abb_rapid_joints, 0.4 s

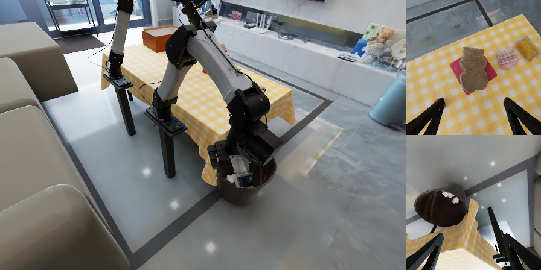R joints -92 120 94 -71 -4 26, -4 -597 63, 8 13 -99, -87 49 0, 94. L joints -24 112 105 -46 0 0, 471 22 214, 55 -24 -80, -40 -91 0, 94. Camera -350 -814 553, 52 51 -68, 74 -68 5
T_ROB_R: MoveAbsJ [-92.5,120.4,94.1,-71.4,-3.8,26.3], vmax, fine, tool0;
T_ROB_R: g_MoveTo 94.4;
T_ROB_L: MoveAbsJ [-23.8,111.7,104.8,-46.0,0.0,-0.2], vmax, fine, tool0;
T_ROB_L: g_MoveTo 93.8;

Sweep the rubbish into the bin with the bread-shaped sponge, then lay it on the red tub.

T_ROB_R: g_MoveTo 94.6;
T_ROB_L: MoveAbsJ [-23.8,110.1,104.7,-46.9,0.1,-0.3], vmax, fine, tool0;
T_ROB_L: g_MoveTo 94.6;
